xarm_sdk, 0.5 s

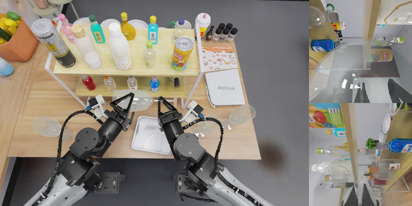R 263 -45 321, 94 35 -2, -2 -1 -100, 8. L 258 50 321, 85 -53 -1, 2 0 100, 76. Camera 46 -16 828, 38 -1 -93, 1 -100 2
right.set_servo_cartesian([262.7, -44.5, 320.6, -91.1, -0.1, -69.4])
right.set_gripper_position(71)
left.set_servo_cartesian([257.9, 50.1, 320.8, 90.8, 0.4, 57.7])
left.set_gripper_position(691)

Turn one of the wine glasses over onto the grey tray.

right.set_servo_cartesian([262.8, -44.6, 324.3, -91.2, -0.1, -69.4])
right.set_gripper_position(0)
left.set_servo_cartesian([256.8, 50.6, 315.4, 91.3, 0.3, 57.7])
left.set_gripper_position(850)
